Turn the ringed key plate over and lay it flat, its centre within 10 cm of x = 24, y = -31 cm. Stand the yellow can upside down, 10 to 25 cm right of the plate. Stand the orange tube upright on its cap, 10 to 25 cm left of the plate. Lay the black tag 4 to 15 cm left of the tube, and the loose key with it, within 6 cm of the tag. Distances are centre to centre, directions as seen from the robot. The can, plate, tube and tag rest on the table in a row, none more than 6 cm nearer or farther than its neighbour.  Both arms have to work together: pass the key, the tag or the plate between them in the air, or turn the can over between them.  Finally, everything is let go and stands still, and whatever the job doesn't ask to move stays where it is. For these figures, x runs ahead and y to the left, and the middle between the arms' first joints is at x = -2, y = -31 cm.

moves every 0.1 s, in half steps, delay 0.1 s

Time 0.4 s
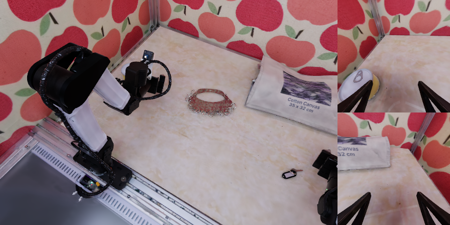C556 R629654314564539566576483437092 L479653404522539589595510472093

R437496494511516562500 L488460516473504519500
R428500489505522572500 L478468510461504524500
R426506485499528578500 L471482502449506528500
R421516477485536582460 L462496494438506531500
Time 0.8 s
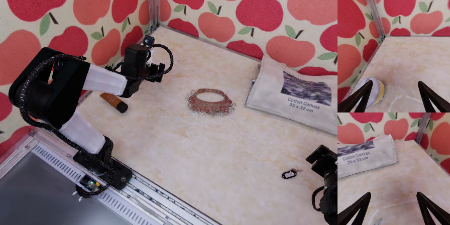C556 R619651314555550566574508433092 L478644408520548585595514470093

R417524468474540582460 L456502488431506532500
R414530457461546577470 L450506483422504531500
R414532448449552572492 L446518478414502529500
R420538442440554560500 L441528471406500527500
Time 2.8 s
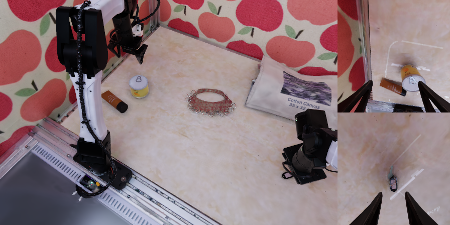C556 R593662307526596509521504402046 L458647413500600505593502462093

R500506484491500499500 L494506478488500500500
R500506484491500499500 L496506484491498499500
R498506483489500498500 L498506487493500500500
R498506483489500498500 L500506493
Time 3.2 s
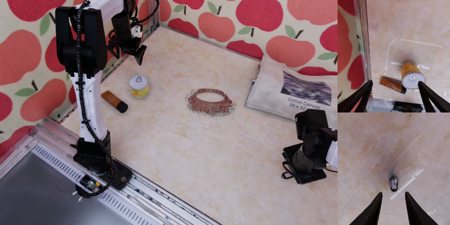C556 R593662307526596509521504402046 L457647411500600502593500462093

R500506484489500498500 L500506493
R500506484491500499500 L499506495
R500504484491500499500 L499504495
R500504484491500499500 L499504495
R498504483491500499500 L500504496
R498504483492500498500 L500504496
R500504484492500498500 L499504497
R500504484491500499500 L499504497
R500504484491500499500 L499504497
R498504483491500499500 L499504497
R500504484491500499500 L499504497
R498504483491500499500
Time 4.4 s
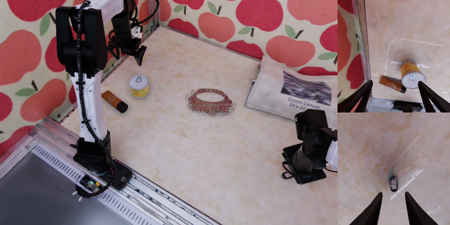C556 R593662307526596509521504402046 L457647411500600500593500462093

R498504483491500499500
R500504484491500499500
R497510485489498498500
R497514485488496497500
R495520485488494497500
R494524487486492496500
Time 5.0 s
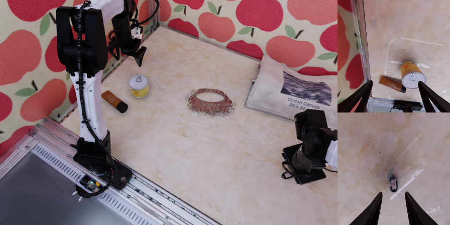C556 R593663307525596508522503402046 L457648410500600499593500462093

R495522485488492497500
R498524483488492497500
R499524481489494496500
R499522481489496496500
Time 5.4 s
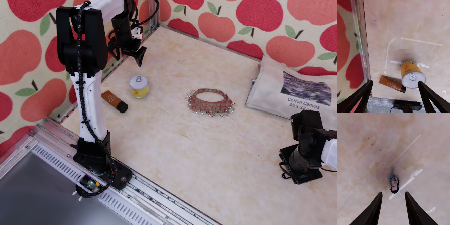C556 R592665307525596508524502403046 L457648410500600499593500462093

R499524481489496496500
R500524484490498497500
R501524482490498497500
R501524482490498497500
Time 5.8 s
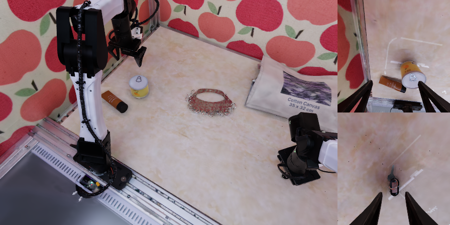C556 R592667307525596508524501403046 L457648410500600499593500462093

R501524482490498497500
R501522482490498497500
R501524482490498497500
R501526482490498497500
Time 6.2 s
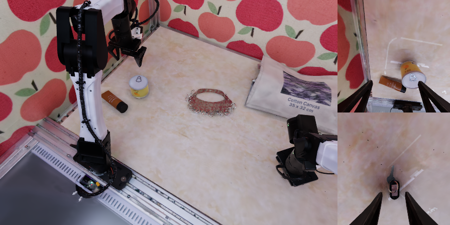C556 R592670307525596508524502403046 L457648410500600499593500462093

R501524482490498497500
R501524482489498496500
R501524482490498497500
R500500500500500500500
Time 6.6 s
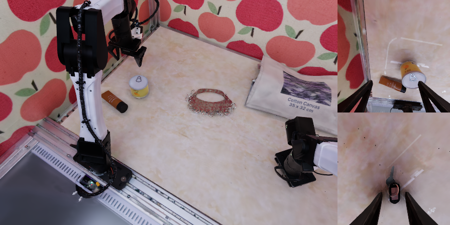C556 R592672307525596508524501403046 L457648410500600499593500462093

hold
R500498500
R498496499
R499496497
R499496497
R499498497500500500460 L505498491
R499500497500500500460 L510494483
R500500496498500499472 L520490465
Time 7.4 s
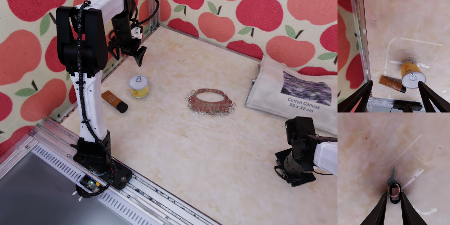C556 R592672308525596509525503403024 L457648410500600499593500462093

R499500490496500500480 L530484448
R501500487494500499480 L538478434
R499500486494500499480 L543472433505498499500
R501492487494500499490 L538482439507496500500
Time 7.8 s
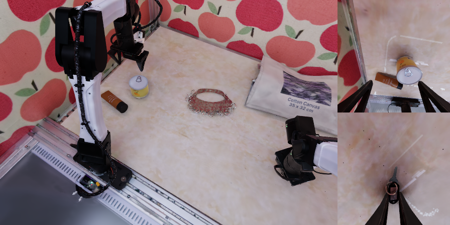C556 R592672309525596510525504403020 L460648403499600496592499461093

R501484487494500499490 L532496449507496500500
R492470493493494500490 L523508465505494499500
R485458498493488500490 L516514479508496498500
R463446516491474499490 L509512492508496498500
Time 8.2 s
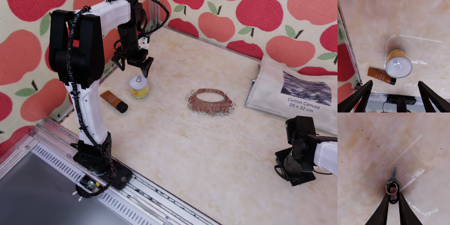C556 R592671309525596509525503403020 L464648395499600496592499461093

R443442527490460501490 L509510496508498498500
R413452540486440501490 L510502499508498498500
R395466546481426501490 L508498498508498498500
R373486552477414500490 L507496495505498499500
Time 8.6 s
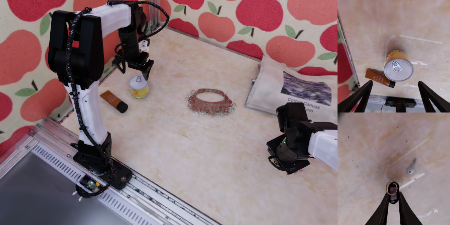C556 R582663317522596516545504411020 L464650395499600497593499462093

R364500556475408499490 L508494493
R359504557478406499490 L508492493
R357502561482408499490 L508492493
R357500563488410497490 L508492493
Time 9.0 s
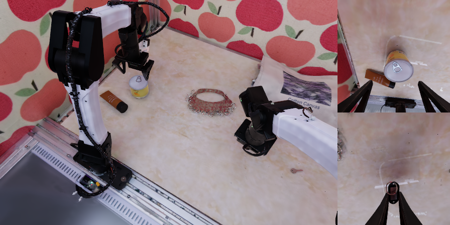C556 R559662330513597518580501440020 L464651395500600497593499463093

R356500565490410497490 L508492493
R356502565495412497490 L508492493
R356504565497414498490 L506494494
R357506563501416498490 L502496497
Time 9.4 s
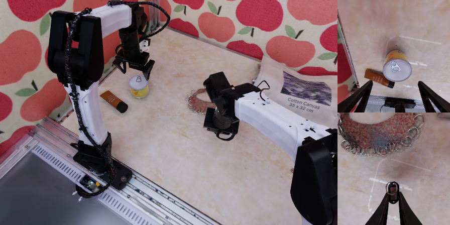C556 R534662345503597523598502480020 L465650394500600498593499463093

R357506563505418499490
R369510552508424498490
R381514542509432496490
R409524526507444495490
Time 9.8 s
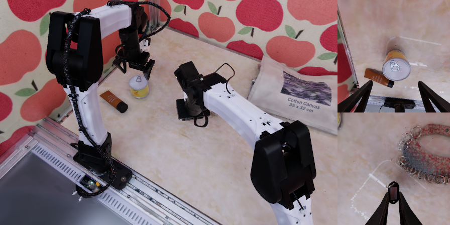C556 R511662358491595530598503519020 L466649394500600499593500463093

R428530516506454497490
R459540499502468497490
R473540498504478498490
R484536495504486500490
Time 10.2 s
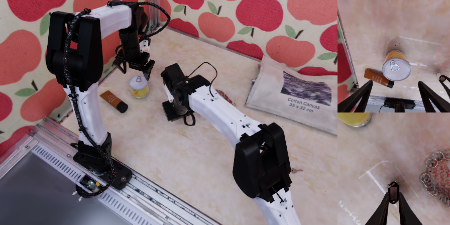C556 R501667361486594532592501539020 L465650394500600499593500463093

R490540490503490499490
R493528489500492500490
R500500500500500500490
hold
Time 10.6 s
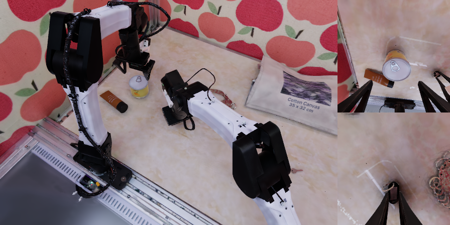C556 R501672361486594531591500542020 L465650394500600499593500463093

R502500497
R502500497
R502500497498500499518 L501506498
R502500497498500499518 L501510498
R503494495498500499517 L504520498
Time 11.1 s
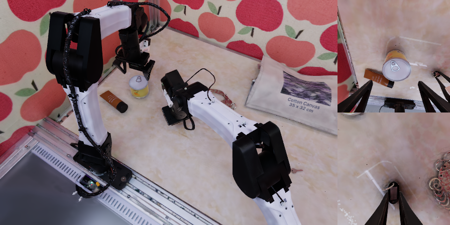C556 R501672361485594532591500542020 L465650394500600499593500463093

R503486495 L505526499
R511474488497504498500 L506530501
R521462484494506499500 L505532503
R545448473491518499500 L503534506
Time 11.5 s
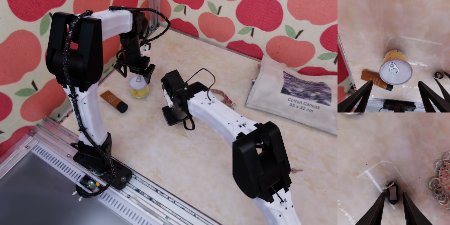C556 R501672361485594531591500542037 L466654393500600498593499463093

R567436460487528499500 L503536506
R600430447484544500500 L503538506
R622430444482556499500 L503540506
R645444429479570500500 L503542506
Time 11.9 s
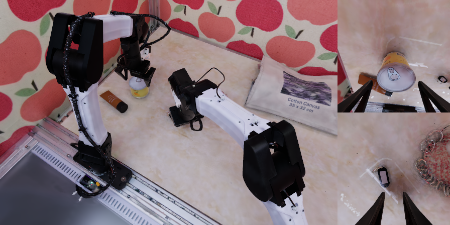C556 R510668355490596526595502530037 L466658393500600500593500463093

R656460421478580499500 L503544506
R664470412478588499500 L504540505
R663472414481592496500 L502538504
R661472413486594496500 L502530501
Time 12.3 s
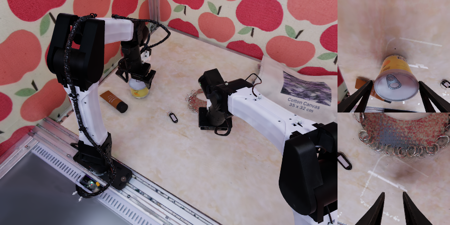C556 R534663344498598518600504491037 L466661393501600501593500463093

R660472414489596496500 L502524501
R659474412490600497500 L500522500
R658474413491602495500 L501520498
R653478410491604495500 L501520498495500501500
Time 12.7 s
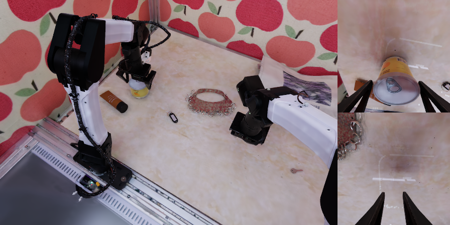C556 R560661333505599512584502446037 L466662394501600502593500463093

R649478410492604493500 L499520497495500501500
R637486410494600494500 L500520496495500501500
R626490413494594494500 L500520496494500503500
R599502423494580494500 L499520497494500503500
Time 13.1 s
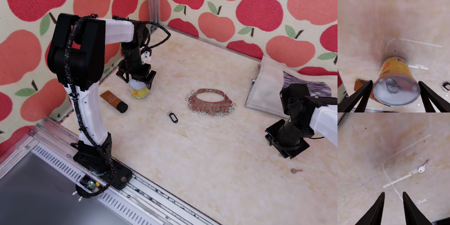C556 R584659322509599507545502411037 L466662394501600502593500463093

R582508434494568494500 L501518498495502501500
R555516449494548494500 L499518497495502501500
R538518462496534495500 L499518497495502501500
R521514475499520495500 L499518497495502501500
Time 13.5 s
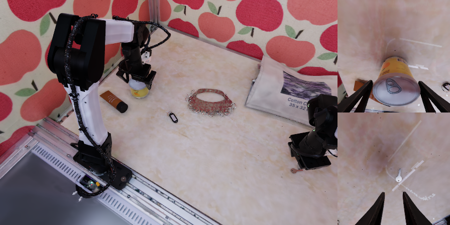C556 R596662313511599501513500401037 L466662394501600502593500463093

R513512482497512494500 L499518497494502503500
R509504484497508494500 L499518497494502503500
R508500486496506495500 L499516497495502501500
R506498482493504496500 L501512498
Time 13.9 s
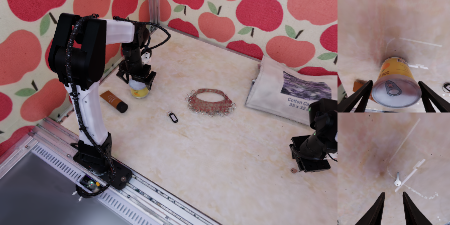C556 R597664313512599503508502400037 L466663394501600501593500463093

R505498480493504496500 L501510498
R505498480493502496500 L501510498
R505498480493502496500 L501510498
R506498478491502495500 L501510498
R504498477491502495500 L500510500
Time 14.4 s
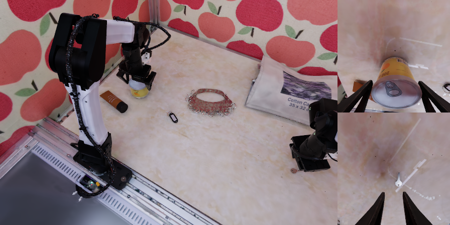C556 R597664314512599503508502400037 L466664393501600501593500463093

R504498477491502495500 L500506500
R506498478490502497500
R506498478490504497500
R506498478493502496500
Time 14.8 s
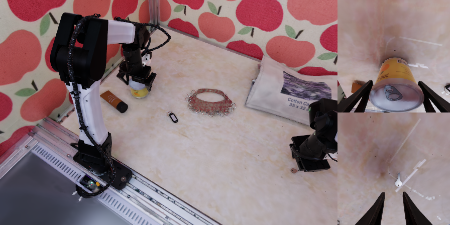C556 R597664313512599503508502400037 L466665393500600499593499464093

R505498480493502496500
R504498477490502497500
R505496480490502497500
R505496480491502495500
R505496480490502497500
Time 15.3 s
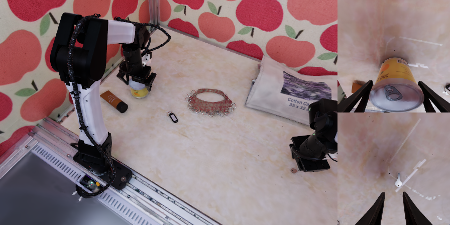C556 R597664313512599503508502400037 L466665393500600499593499463093

R505496480490502497500
R506496478490502497500
R505496480491502495500
R505496480490502497500
R505496480490502497500
R505496480492502498500
R505496480492502498500
R503496479490502497500
R505500475490502497500
R507506472489502496500
R506510469489504496500
R508514466489504496500
R509514468489504496500
R510514471490504494500
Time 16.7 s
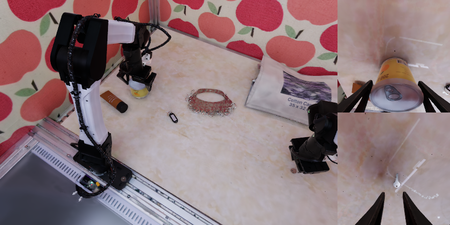C556 R597666312512599502507501400037 L466665393500600500593499463093

R509516475490502494500
R507516476490502494500
R507520476489502496500
R506522478489502496500
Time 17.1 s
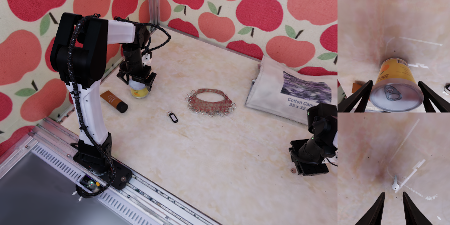C556 R598667312513599502507501400037 L466665393500600500593499463093

R507524476489502496500
R505526475489502496500
R505526475489502496500
R506526478489502496500
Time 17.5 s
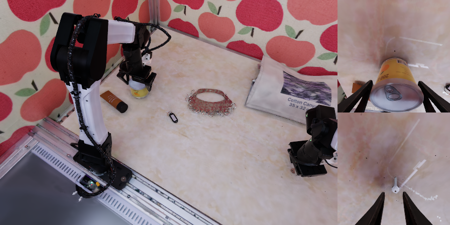C556 R598669312513599503507502400037 L466665393500600500593499463093

R506526478489502496500
R506526478489502496500
R507526476488502497500
R504526477488502497500
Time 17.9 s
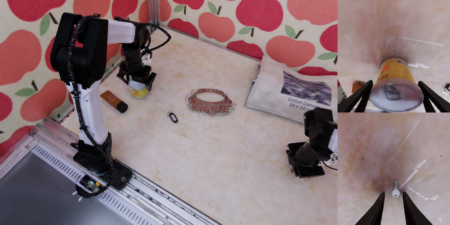C556 R598672312513599503507502400037 L466665393500600500593499463093

R505526475488502497500
R500500500500500500500
hold
R500500500
R499498497
R499496497
R499494497
R499494497
R499496497500500500462 L500500500500500500460
R499498497500500500462 L500500500500500500460
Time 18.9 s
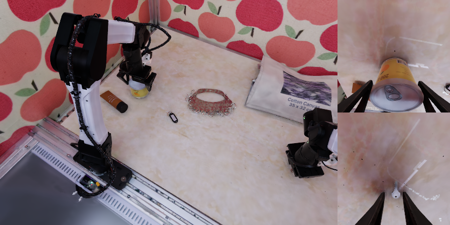C556 R598672312513599503507502400027 L466665393501600499593499463084

R499498495497500501482 L500500500500500500460
R499498490496500500485 L500500500499500502460
R499498486495500501484 L500500500499500502460
R499498486495500501485 L500500500499500502460
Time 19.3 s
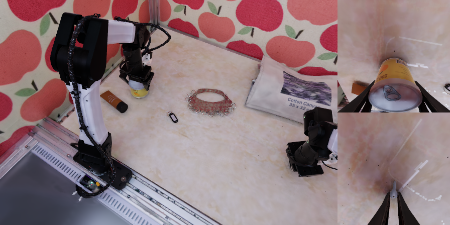C556 R598672313513599505507504400015 L466665393501600499593499463074

R498490487495500501490 L499492497
R496480486493500500490 L499484497
R485470494493492500490 L500468493
R472458500493482500490 L501450491
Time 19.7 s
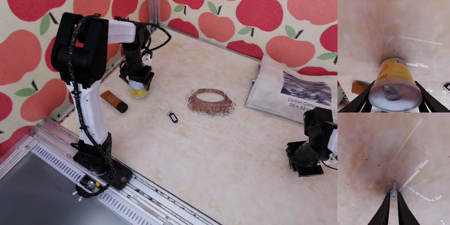C556 R598672313513599505507504400015 L466664393500600498593499463074

R447448516494464499490 L500436488
R422444524494448499490 L501426487
R391452534491428499490 L498428487507498500490
R374462538491414499490 L497434489507498500490
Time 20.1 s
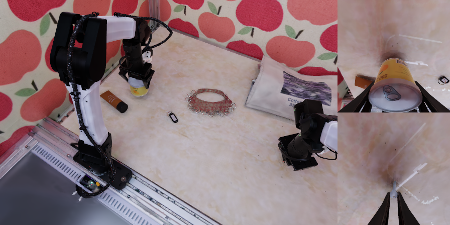C556 R590667318512599507525504403015 L467659392500600496592499462074

R355474544489402498490 L496454491505496499490
R346490543488396497490 L497466494
R341502544487394495490 L498474496505496499490
R341502544490394494490 L500474500507496500490
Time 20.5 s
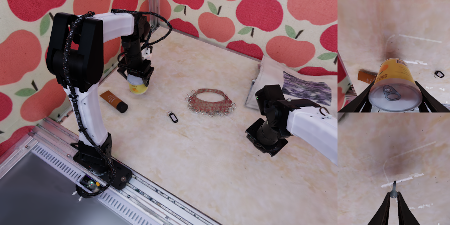C556 R565662329508599514568505427015 L466655390500600496592499462074

R339500548497398494490 L499474502507496500490
R338498550499400495490 L499474502508496498490
R337498551504402493490 L498474503508498498490
R337500554506404494490 L498474503508498498490
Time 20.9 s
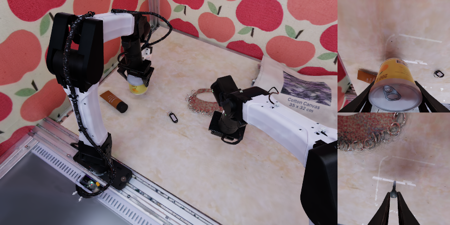C556 R537662339501598519596505471015 L467655390499600496592499462074

R343502548508410493490 L500474504508498498490
R349506547511414493490 L500474504508498498490
R370514534511426493490 L500474504508498498490
R389522524511434493490 L498474503508498498490
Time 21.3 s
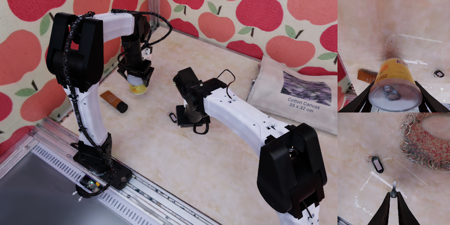C556 R510662351491596527599505516015 L467655390499600496592499462074

R421532512508450493490 L498474503508498498490
R443536511506462494490 L500476504508498498490
R465534508504476498490 L500480504507498500490
R478530506503486499490 L498482503505498499490
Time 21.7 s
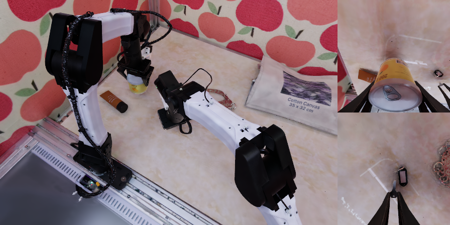C556 R498667353487595528592501539015 L467654390500600497592499462074

R486522504503492499490 L498482503505498499490
R491522499 L498482503505498499490
R494524494 L501482503505498499490
R496524491 L500484504505498499490
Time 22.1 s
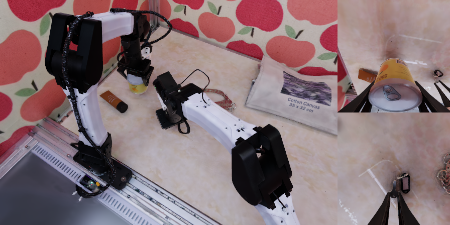C556 R496669355485594531591501542015 L467654390500600497592499462074

R496520491 L500484504505498499490
R496520491 L499488502
R497520489 L499488502
R497520489 L499488502
R497520489 L499490502
R497520489495498497490 L499490502
R497520489495498497490 L499490502
R497520489495498497490 L499490502
R497520489495498497490 L499490502
R497520489495498497490 L499490502
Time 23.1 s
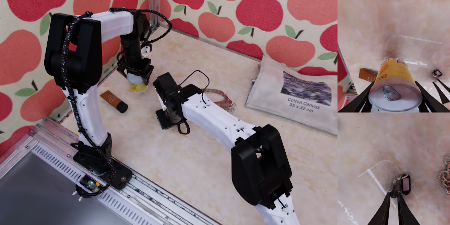C556 R496669355485594531591501542015 L467653390500600498592499462074

R497516489 L500494500
R498510492
R499502495
R500498496
